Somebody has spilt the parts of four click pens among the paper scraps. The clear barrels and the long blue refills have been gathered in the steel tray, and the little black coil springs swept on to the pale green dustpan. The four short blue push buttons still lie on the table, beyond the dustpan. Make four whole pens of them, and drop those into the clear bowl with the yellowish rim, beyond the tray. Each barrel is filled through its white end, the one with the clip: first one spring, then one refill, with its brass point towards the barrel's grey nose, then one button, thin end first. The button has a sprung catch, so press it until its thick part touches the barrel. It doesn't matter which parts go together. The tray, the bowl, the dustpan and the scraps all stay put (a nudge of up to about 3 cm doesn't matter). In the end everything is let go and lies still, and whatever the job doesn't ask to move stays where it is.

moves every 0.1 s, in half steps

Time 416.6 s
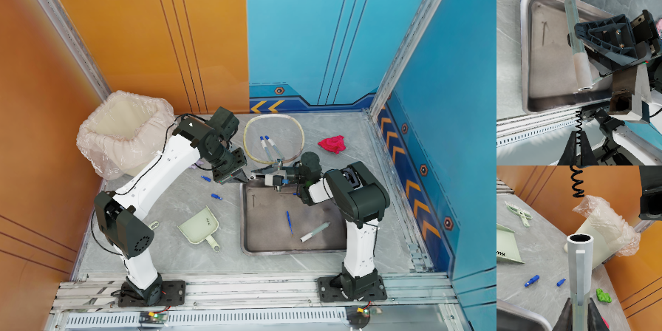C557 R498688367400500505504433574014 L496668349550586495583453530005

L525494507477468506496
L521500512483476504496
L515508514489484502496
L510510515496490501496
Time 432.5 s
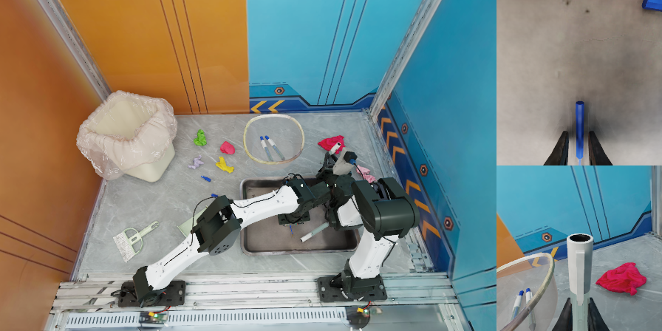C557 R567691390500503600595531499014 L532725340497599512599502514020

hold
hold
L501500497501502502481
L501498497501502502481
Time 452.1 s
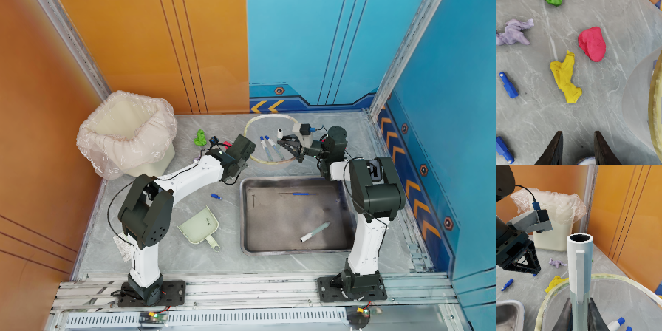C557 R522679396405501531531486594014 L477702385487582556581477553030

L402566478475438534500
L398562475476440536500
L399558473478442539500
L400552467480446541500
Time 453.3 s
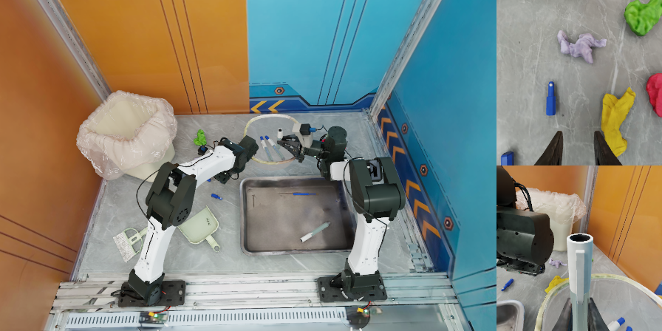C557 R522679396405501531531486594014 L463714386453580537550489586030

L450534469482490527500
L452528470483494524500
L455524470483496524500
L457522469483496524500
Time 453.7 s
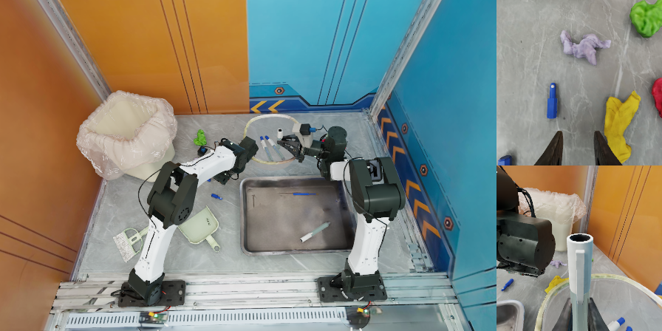C557 R522679396405501531531486594014 L463715386452580536548490587030

L457522469483496524500
L457522469481496522500
L460520470482498520500
L467514474484498516500
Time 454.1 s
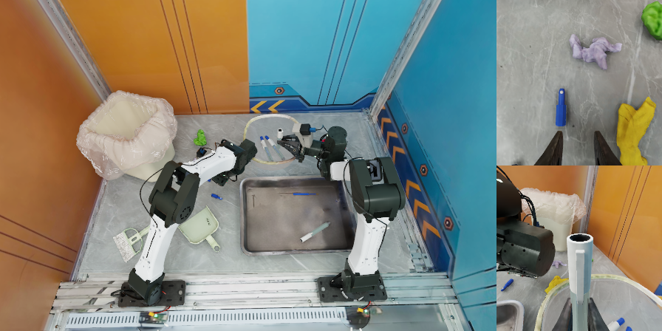C557 R522679396405501531531485594014 L459717385447578533547496588030

L478506479489500512500
L488506482491500508500
L494506487493500505500
L500506493
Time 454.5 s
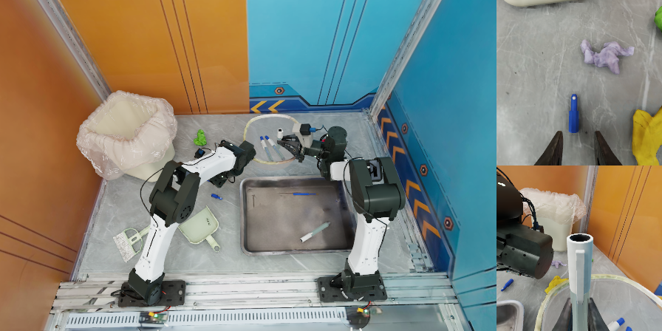C557 R522679396405501531531485594014 L457717383443577529547501588030

L502504496
hold
hold
hold
L503500501
hold
L503500501
L504500502
L504500502
L504500502
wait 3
L492504503502500499495
L482510505502500499495
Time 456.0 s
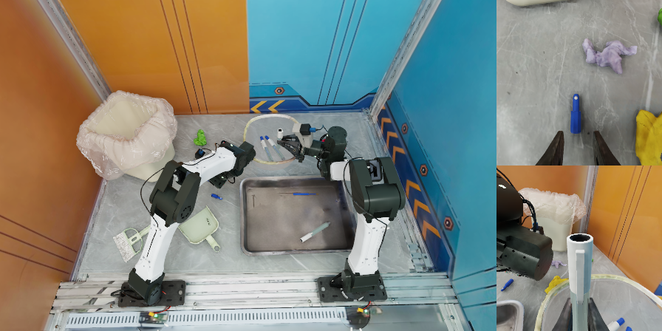C557 R522679396405501531531485594014 L456719382443577529547502588026

L481510504
L485510506
L490506510
L496508508
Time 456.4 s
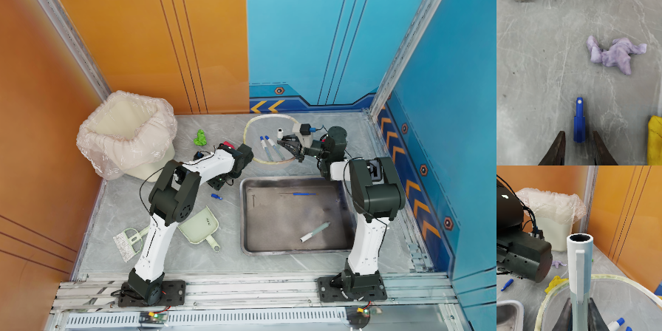C557 R522679396405501531531485594014 L455721382443577529547502588025

L495506506
L493508505
L492512503
L491518501
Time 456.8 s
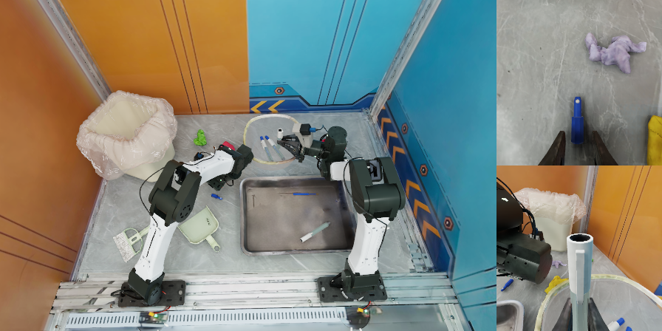C557 R522679396405501531531485594014 L455722382443577530547501588025

L492518503
L492514503
L491510501
L491506501
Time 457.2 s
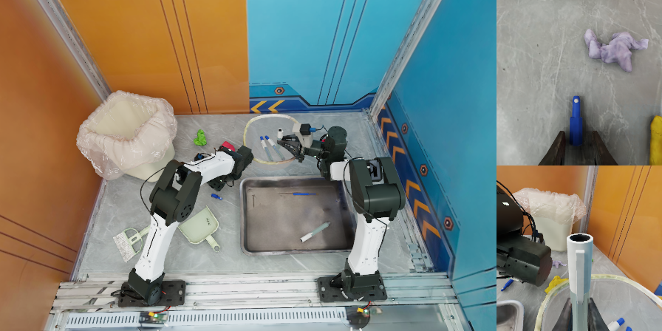C557 R522679396405501531531485594014 L455724383443577530547500588025

L491506501
L491504501
L493504500
L494504499
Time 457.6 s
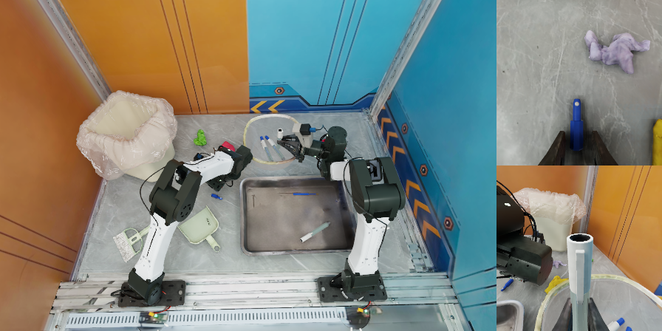C557 R522679396405501531531485594014 L454724383443577530547501588025

hold
hold
hold
hold
hold
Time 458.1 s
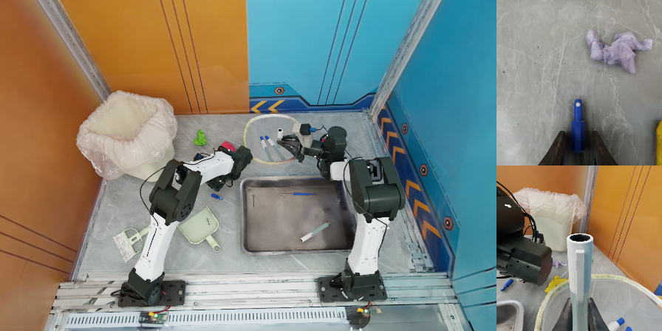C557 R522679396405501531531485594014 L454724383443577529547502588025

L500500500500500500475
L500500500500500500475
L500498500500500500491
L500500500500500500491
L500500500500500500491
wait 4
L506470498499500496491
L513440498497502492491
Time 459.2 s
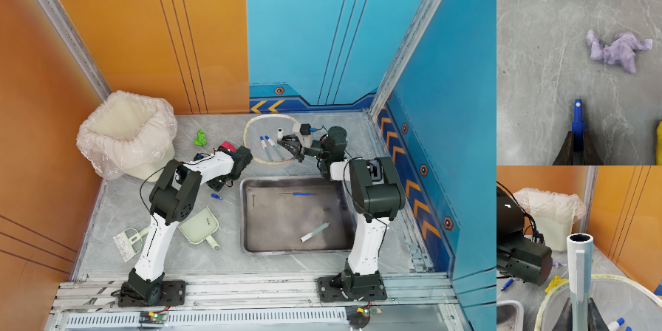C557 R522679396405501531531485594014 L454724382443577529547502588010

L513440498497502492491
L535422498497508478491
L554412490495512467491
L556408490495512465491
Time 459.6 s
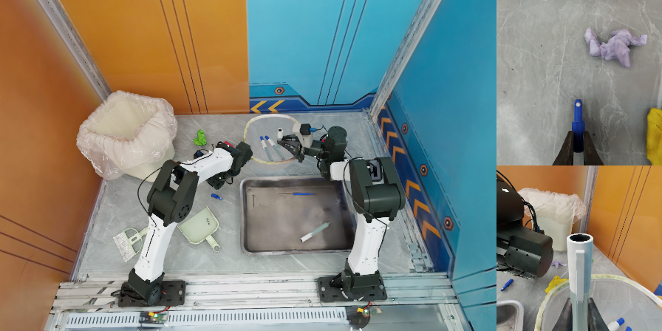C557 R522679396405501531531485594014 L457719382448582526550503587010

L570400488496516459491
L576404479493520458491
L568418475493518461491
L573414469492522460491
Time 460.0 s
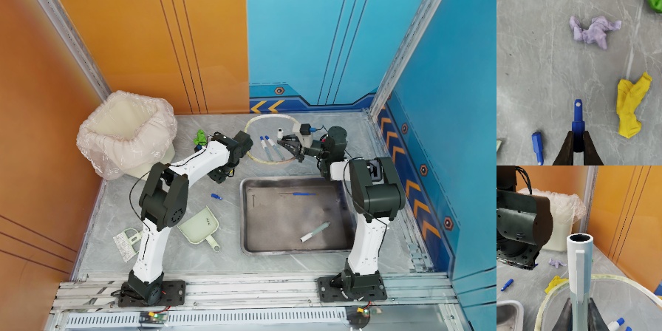C557 R522679396405501531531485594014 L464710380464590525555498584010

L577410464492524457491
L571414468494522460491
R485494489512496496490 L573406465496524459491
R470490474525492495490 L577404459495528457491
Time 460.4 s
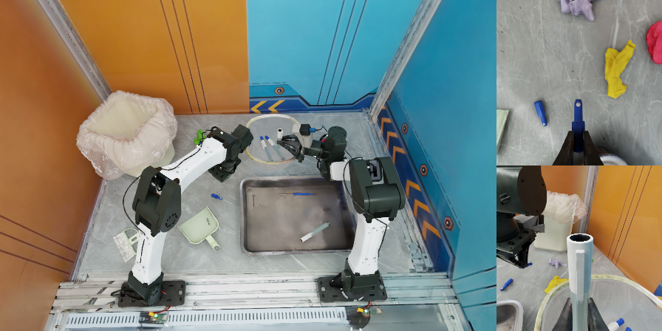C557 R521679396405501530530483594014 L472703376480595523562494579010

R465488471528492495490 L570410461496526462491
R460488460533490495490 L571404456496528459491
R460492452537490494490 L572402450495528457491
R467498455533490495490 L565408453494526460491
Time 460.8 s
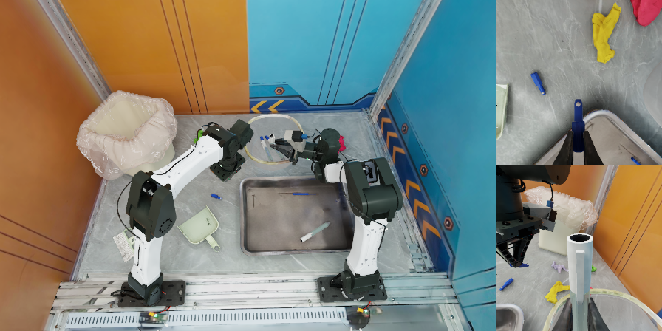C557 R514677391403499524524469592014 L479695370496598518569489572010

R462506448537488494490 L567402449496528459491
R461514444539488493490 L568400444495530457491
R465516446534488493490 L562406445497528461491
R464522440534488493490 L561402441498528458491
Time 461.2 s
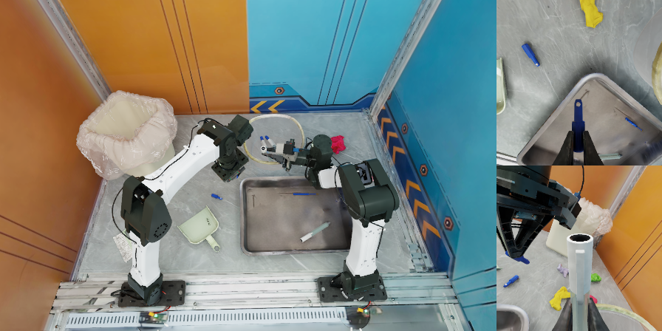C557 R507679383402499518516453587014 L486687364512599512574483565011

R463528436535486495490 L559400438497530456491
R465530435534486496490 L556402440496528459491
R469536437531486496490 L556400437498530458491
R476540444525488495490 L552404438499528460491
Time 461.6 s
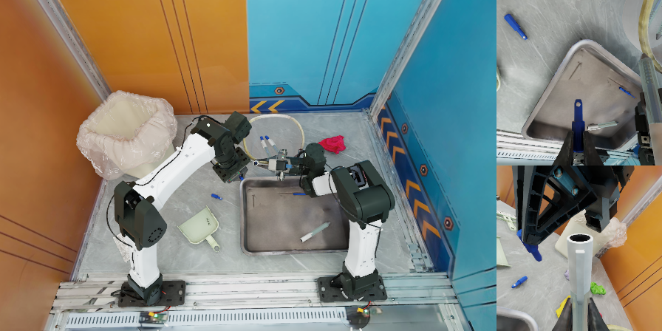C557 R501682374400499510509440579014 L491680357526596506578476558011

R483546451520490494490 L547408438498528462491
R486544459514492495490 L543414446501524466491
R492536471508494497490 L541422454501524466491
R498530482 L539430458499522467491
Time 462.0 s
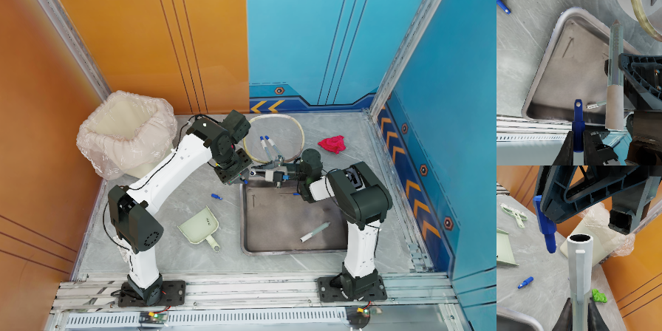C557 R498684369400499506505432573014 L495675352535593499580470551011

R500530490 L537432462500520468491
R502534492495500496490 L532436468504516471491
R502534492492500496490 L525444480505512475491
R502534492492500496490 L521452488507510478491
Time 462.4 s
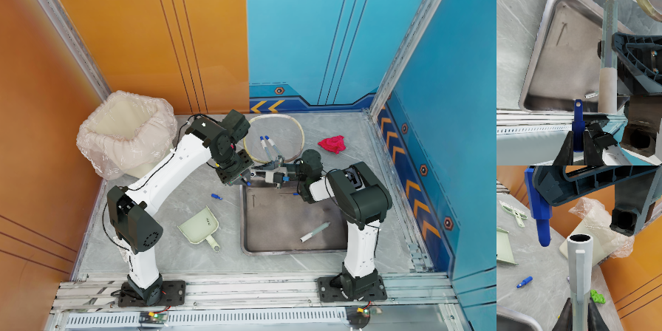C557 R499685369400499506505431572014 L497673350541591495581467548011

R502530492492500496490 L520460494506508481491
R499520496493500497490 L520466498508506483491
R501508497 L519466499508506483491
L519466499508504483491
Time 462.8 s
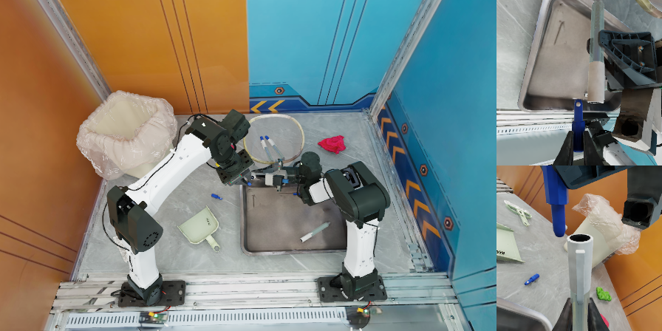C557 R499688368400500506504433574014 L497673349542591495581465546011

L518468498506504484491
L518468498506504484491
L517468496506504484491
L517468496504504485491
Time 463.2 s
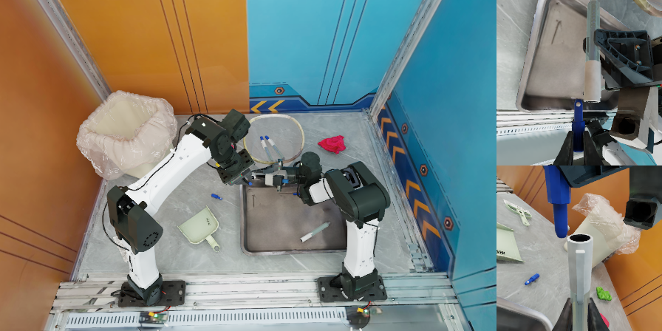C557 R499688368400500506504433574014 L498672350543590495581464546011

L512470496505502487491
L509472496505502489491
L506476498505500494491
L502486499
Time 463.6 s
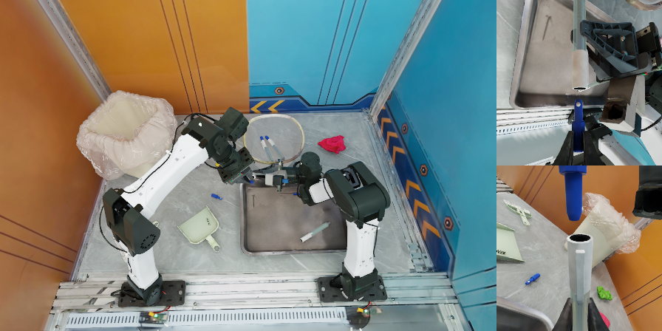C557 R499688368400501506504433575014 L499669349548588496580459544011

hold
hold
hold
L502502506
L501506509
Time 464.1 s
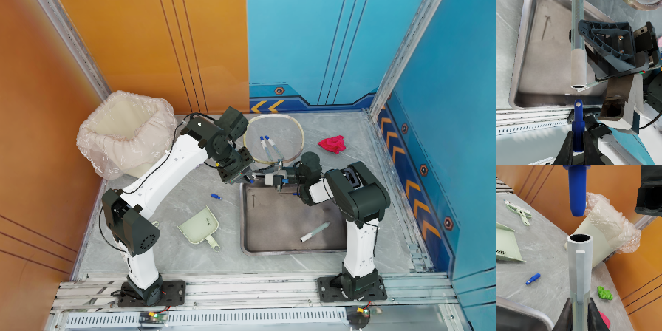C557 R499688368400501506504434575014 L499668349548588497579458544011

L501512512
L500516514
L500516514
L499516513
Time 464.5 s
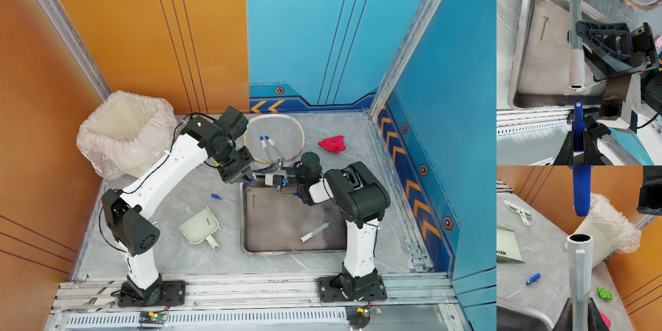C557 R499688368400501506504434575014 L499668350548588497579458544011

L499516513
L499518513
L499516513
L501516512
L500516510
L502514506
L499508503
